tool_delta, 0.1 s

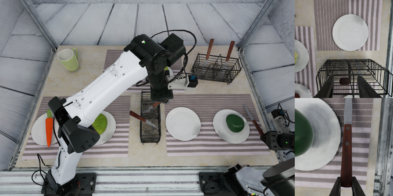R 487 647 161, -4 94 35, 100 3 2, 17. L 69 503 275, 31 95 -1, 0 -1 -100, 39. Camera 712, 0 88 47, 100 0 0

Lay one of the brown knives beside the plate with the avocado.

R484507515496483502495 L500500500500500500501
